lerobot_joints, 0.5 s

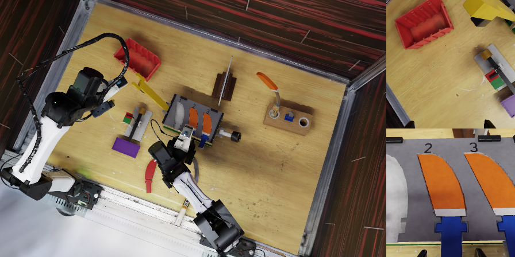R joints 57 101 57 -15 43 49, 305 -39 93, 78 -5 -63, -7 -100 -1, 39. L joints -15 84 101 -78 -4 28, 317 237 311, 48 -5 -88, -59 -76 -28, 55. Camera 69 -144 1469, 20 7 -98, 33 -94 0
{"right_j1.pos": 57.0, "right_j2.pos": 101.0, "right_j3.pos": 56.8, "right_j4.pos": -15.0, "right_j5.pos": 42.9, "right_j6.pos": 48.9, "right_grip.pos": 41, "left_j1.pos": -14.9, "left_j2.pos": 83.8, "left_j3.pos": 100.7, "left_j4.pos": -78.2, "left_j5.pos": -3.8, "left_j6.pos": 28.5, "left_grip.pos": 59}

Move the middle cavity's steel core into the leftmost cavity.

{"right_j1.pos": 57.0, "right_j2.pos": 102.4, "right_j3.pos": 56.3, "right_j4.pos": -14.7, "right_j5.pos": 41.8, "right_j6.pos": 48.8, "right_grip.pos": 41, "left_j1.pos": -14.9, "left_j2.pos": 83.8, "left_j3.pos": 100.7, "left_j4.pos": -78.2, "left_j5.pos": -3.8, "left_j6.pos": 28.5, "left_grip.pos": 60}
